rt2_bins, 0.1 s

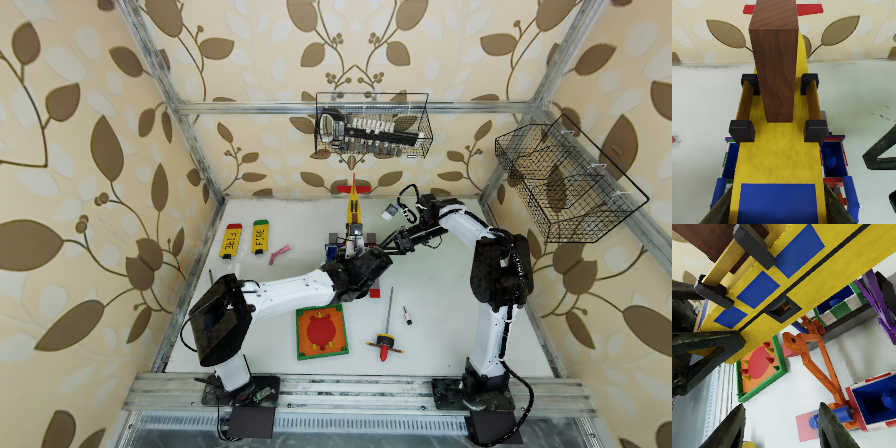R 358 -87 172, -17 89 -42, 74 -17 -65, 46. L 336 2 198, 88 0 -47, -1 -100 -1, 44. Camera -124 31 871, 64 3 -77, 2 -100 -2

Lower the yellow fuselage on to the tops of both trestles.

0 128 128 128 128 128 128 130 128 128 126 128 128 128 255
